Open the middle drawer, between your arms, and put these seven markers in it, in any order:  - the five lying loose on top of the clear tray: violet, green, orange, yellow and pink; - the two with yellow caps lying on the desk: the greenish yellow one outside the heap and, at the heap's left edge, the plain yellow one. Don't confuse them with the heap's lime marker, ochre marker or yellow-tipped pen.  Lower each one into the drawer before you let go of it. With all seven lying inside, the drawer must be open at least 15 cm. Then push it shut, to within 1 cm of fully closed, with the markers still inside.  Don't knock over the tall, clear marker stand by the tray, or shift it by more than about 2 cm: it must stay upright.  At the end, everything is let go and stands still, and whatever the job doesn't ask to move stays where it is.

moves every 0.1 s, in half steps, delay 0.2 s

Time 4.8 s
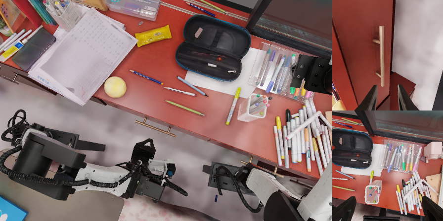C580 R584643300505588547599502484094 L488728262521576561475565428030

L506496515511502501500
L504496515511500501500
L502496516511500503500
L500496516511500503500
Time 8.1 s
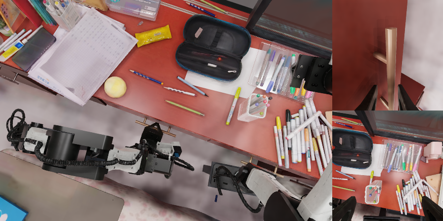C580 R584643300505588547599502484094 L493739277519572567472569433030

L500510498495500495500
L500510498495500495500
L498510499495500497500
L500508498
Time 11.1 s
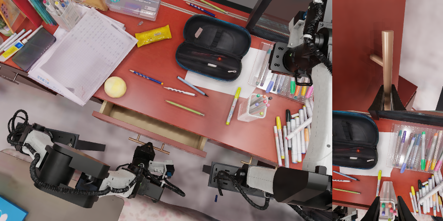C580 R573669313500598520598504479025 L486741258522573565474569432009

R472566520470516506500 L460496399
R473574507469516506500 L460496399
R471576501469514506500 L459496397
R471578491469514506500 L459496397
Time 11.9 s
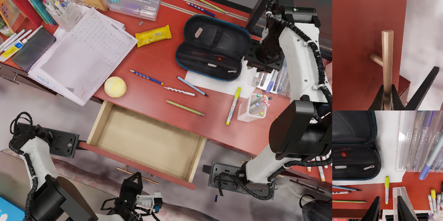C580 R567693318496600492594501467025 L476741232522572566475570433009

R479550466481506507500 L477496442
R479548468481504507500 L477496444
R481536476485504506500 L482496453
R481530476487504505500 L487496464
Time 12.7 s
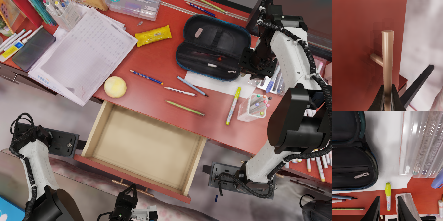C580 R565703315494599486593500464025 L473741224522571567475570433009

R483526473489502505500 L489496472
R483520475489502505500 L489498474
R486512477489502505500 L490498476
R486508479489502505500 L492496477
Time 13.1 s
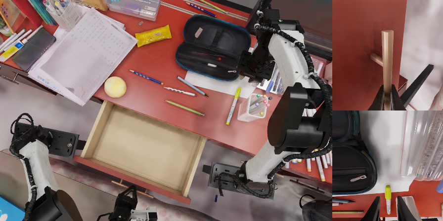C580 R565706314494599486593500464025 L473741223522571567475570433009

R486508477488502503500 L493496479
R485508475486502503500 L493496479
R485508475486502503500 L493498481
R488506476488502503500 L494498485
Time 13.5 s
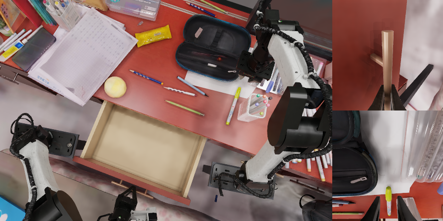C580 R564706314494599487593501464025 L472741222522571567475570433009

R492506477488502503500 L496498491
R497502480490500502500 L497498495
R498498484492500502500
R501498487
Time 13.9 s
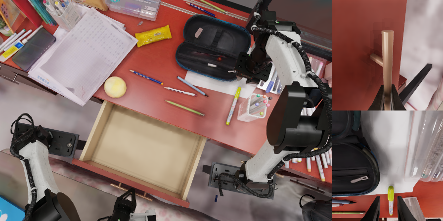C580 R563707313493598484593501463025 L472741220521572566475570433009

R500498492
R501498496
hold
hold
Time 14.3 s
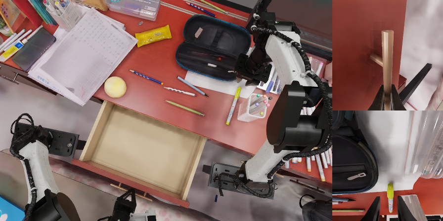C580 R563707311492598482593500463025 L472741220521572566475570433009

hold
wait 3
R500512492504498499500
R498520484
R498524486508496498500
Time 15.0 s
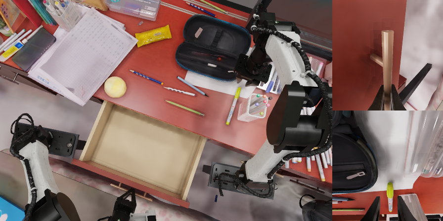C580 R563707310492598480593500463025 L472741220521572566475570433009

R498516507516498498500
R500508523520498497500
R499502527522498496500
R497498530522496496500
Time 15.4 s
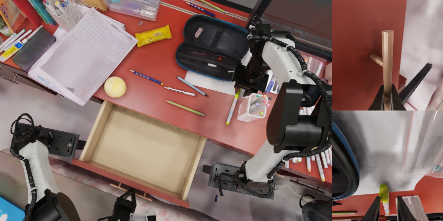C580 R562713303492596474593498463025 L472741220521572566475570433009

R498500525520496497500
R498500525520498497500
R498500523520498497500
R500500523520498497500
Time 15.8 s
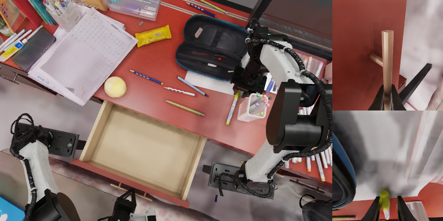C580 R562715303492596475593498464025 L472741220521572566475570433009

R500498525518498497500
R500498525516498498500
R500498525514498498500
R500498525514498498500
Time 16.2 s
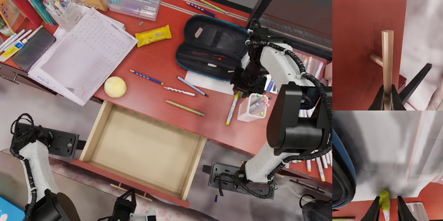C580 R562715303492597477593499464025 L472741220521572566475570433009

R500498525514498498500
R500498523514498498500
R500498523514498498500
R500498523512500497500
R501498518508500498500
R502498508
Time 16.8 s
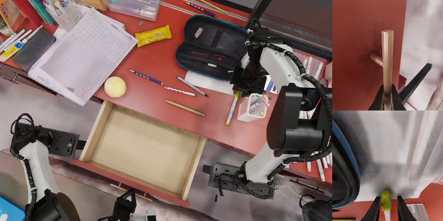C580 R561715305492598481593500464025 L472741220521572566475570433009

R501498504
R501498504
R503498503
hold
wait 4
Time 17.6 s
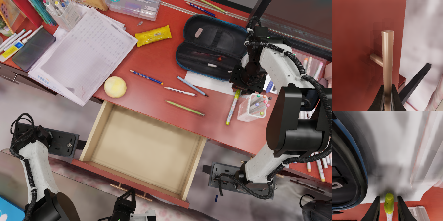C580 R561715306492598483593501464025 L472741220521572566474569432009

hold
hold
R500498494
R500498492
R500498492
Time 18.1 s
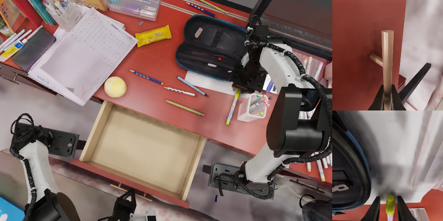C580 R561715307493598484593501464025 L472741220521572566474569432009

R500500492498500499476
R500500492498500499476
R500500492498500499490
R500500492498500500490
R500500492498500500490
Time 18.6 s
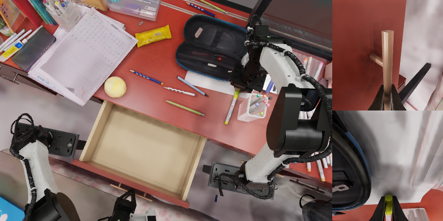C580 R561715307493599484593501464011 L472741220521572566474569432009

R498470499
R498442507
R485396512498492500490
R471364516498484500490
R448376491496474501490
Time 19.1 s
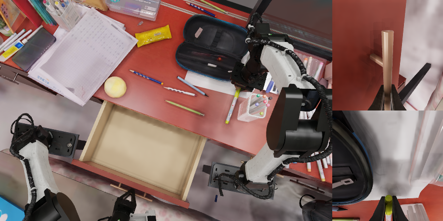C580 R561710310493599485593501464011 L472741220521572566474569432009

R433406464492466500490
R426442438487458499490
R426458438487452499490
R428464446492448500490
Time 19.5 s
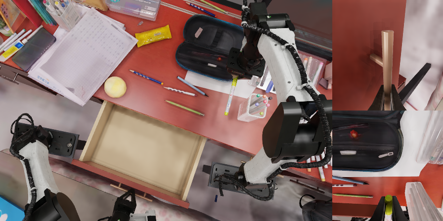C580 R549693309496599484598501481011 L472741220521572566474569432009

R429464450496446499490
R429468450498446500490
R429472450500446500490
R431478448500448502490
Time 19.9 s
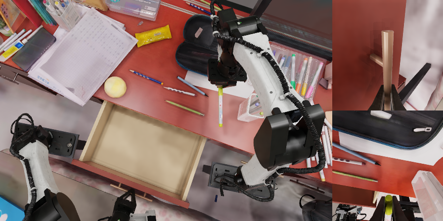C580 R538691302501598481600500505011 L472741220521572566474569432009

R434486445500448500490
R437494442498448500490
R440502437496446499490
R442510434495446497490
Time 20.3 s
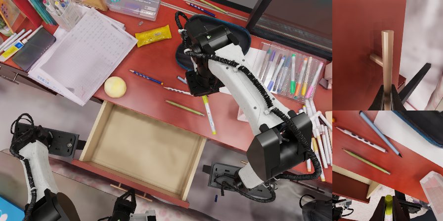C580 R524688295504599485595501531011 L472741220521572566474569432009

R442512436495446497490
R443516438498448499490
R445520440498448499490
R446528442498448499490
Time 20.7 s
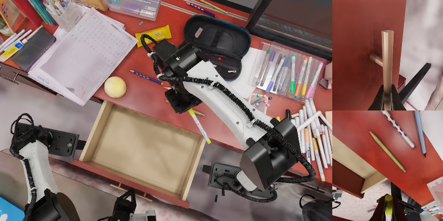C580 R513689284509598485583501556011 L472741220521572566474569432009

R440534445500448502490
R439540449500448502490
R438546450500446502490
R441560455498450500490
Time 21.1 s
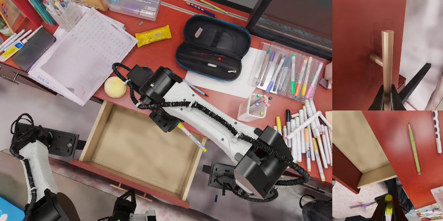C580 R504691273513598488565501576011 L472741220521572566474569432009

R446576458498454499490
R451582461498458499490
R460592471500468500490
R464600480500476502490
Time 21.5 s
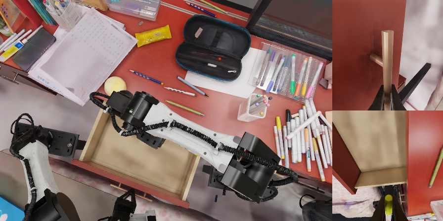C580 R496698264516598491546501589011 L472741220521572566474569432009

R472608487500482502490
R476614496500486502490
R481614499501490504490
R482614501501492504490
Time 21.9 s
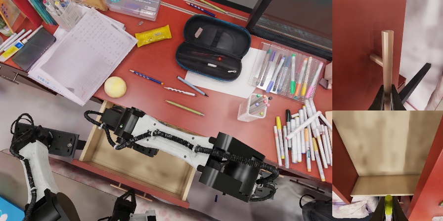C580 R493711261518598492537501593011 L472741220521572566474569432009

R486614502501494504490
R486616502501494504490
R490614501501494504490
R490584502501494504490
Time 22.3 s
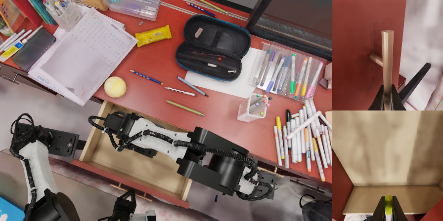C580 R492726260519598492536501593011 L472741220521572566474569432009

R492578500501494506490
R492572500501494506490
R498576499
R503574495
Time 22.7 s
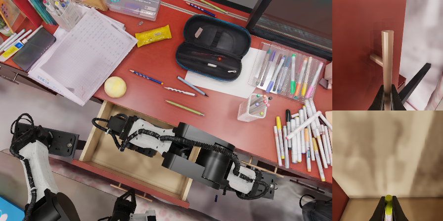C580 R491736261517598493536500593011 L472741220521572566474569432009

R503564495
R503554495
R505546495
R507544494
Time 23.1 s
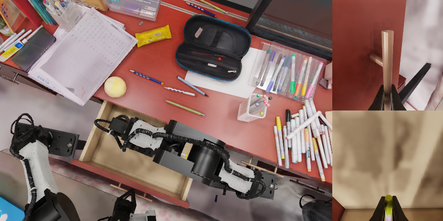C580 R490743261516598493536500593011 L472741220521572566474569432009

R511542493497494497490
R511544493497494497490
R511544493497494497490
R509538494
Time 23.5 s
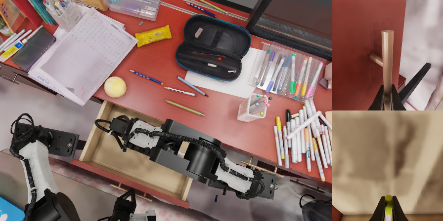C580 R490746261516598493536500593011 L472741220521572566474569432009

R507532494
R507526494
R509524494
R509524494
